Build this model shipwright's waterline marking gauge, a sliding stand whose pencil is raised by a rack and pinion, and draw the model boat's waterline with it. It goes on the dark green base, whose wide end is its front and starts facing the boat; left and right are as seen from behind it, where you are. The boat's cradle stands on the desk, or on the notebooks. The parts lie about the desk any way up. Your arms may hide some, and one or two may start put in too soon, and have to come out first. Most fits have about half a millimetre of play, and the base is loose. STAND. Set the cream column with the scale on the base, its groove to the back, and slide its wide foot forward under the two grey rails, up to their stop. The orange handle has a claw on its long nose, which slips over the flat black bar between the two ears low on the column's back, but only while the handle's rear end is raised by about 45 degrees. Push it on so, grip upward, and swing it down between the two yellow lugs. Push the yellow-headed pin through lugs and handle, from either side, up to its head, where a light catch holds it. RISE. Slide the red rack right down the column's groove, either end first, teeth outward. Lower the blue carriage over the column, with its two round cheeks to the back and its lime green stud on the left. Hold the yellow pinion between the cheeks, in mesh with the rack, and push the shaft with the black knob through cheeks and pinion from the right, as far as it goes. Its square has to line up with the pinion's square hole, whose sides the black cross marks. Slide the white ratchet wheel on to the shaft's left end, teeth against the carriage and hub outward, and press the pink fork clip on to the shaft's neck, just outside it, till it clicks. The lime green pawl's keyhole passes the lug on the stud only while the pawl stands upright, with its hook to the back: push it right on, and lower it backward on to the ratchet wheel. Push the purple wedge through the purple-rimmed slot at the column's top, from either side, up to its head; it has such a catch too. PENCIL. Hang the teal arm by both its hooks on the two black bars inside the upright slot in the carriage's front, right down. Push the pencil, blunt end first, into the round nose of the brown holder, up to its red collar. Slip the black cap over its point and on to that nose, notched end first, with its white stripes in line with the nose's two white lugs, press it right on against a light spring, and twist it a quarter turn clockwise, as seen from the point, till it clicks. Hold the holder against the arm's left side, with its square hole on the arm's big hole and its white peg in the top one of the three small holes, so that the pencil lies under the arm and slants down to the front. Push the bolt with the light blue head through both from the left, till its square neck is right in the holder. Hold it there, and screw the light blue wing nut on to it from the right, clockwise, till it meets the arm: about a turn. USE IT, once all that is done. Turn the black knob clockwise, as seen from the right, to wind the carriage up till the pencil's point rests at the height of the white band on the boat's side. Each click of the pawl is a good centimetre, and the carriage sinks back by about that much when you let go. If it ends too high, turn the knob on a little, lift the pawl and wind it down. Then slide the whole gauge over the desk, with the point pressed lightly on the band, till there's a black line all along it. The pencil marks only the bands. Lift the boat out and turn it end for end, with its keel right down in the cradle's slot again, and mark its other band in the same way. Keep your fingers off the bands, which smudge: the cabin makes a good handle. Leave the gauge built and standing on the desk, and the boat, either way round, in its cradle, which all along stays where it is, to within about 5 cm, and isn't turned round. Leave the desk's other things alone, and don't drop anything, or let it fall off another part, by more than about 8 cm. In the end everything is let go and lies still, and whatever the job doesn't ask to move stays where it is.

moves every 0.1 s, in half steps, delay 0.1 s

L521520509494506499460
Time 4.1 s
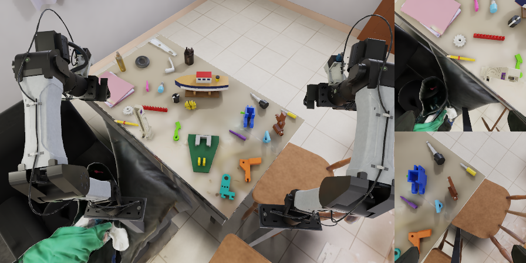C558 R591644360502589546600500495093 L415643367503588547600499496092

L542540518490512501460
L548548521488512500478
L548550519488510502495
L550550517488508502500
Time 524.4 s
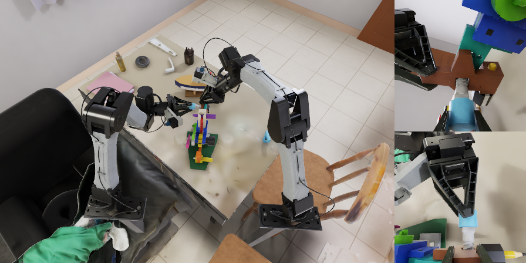C558 R499682393429570495512519597024 L491691394599507515498595470024

L508500499
L510500499
L510500501
L510500501
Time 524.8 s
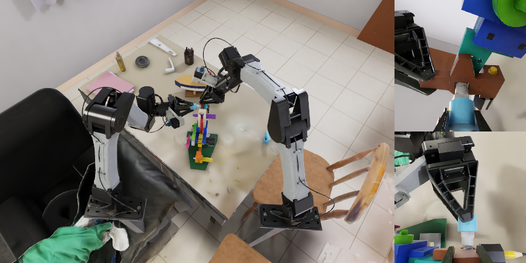C558 R499682393429570495512519597024 L493691394599507515498595470024

L510500501
L510500501
L510498501
L510498501
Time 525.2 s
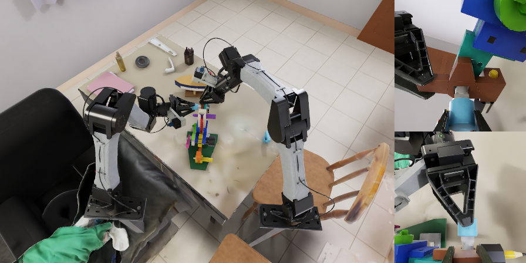C558 R499682393429570495512519597024 L494691393599507516498595470024

L508498501
L506498501
L506498501
L504498501
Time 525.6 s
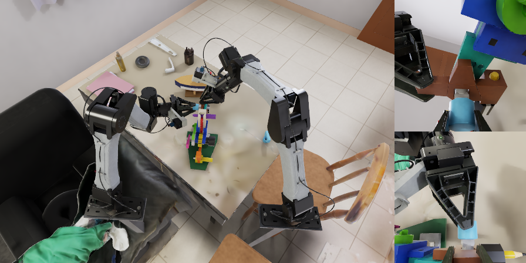C558 R499682393429570495512519597024 L494691393598507516498595470024

L504500503
hold
hold
hold
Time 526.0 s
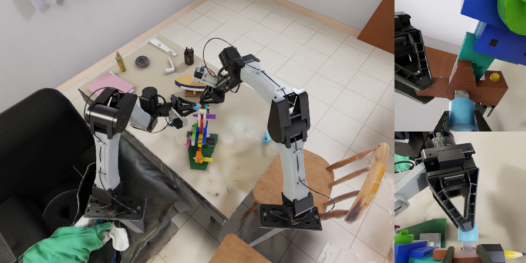C558 R499682393429570495512519597024 L495691393599507515498595470024

hold
L502498500
L504498501
L506498499
L506500499
L506500501
L508500501
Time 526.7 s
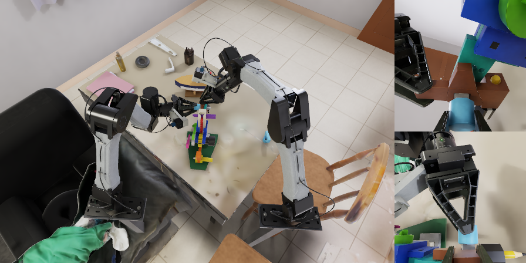C558 R499682393429570495512519597024 L496691393599507515498595470024

L508500501
R502500500 L508500499
R504502501 L510500499
R504502501500502500490 L512500498
L512500498
L510500497
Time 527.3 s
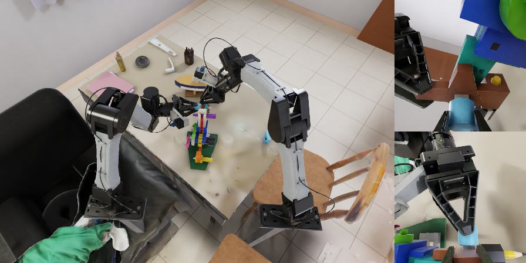C558 R500683394429570495512519597024 L496692393599507515498595470024

L510500497
L508498497
L508498497
L508498497
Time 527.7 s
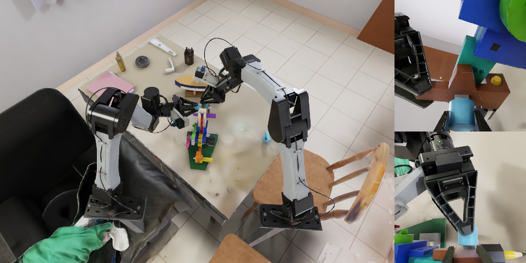C558 R500683394428569495513521597024 L497692394598507516498595470024

L506498497
L504498499
hold
hold
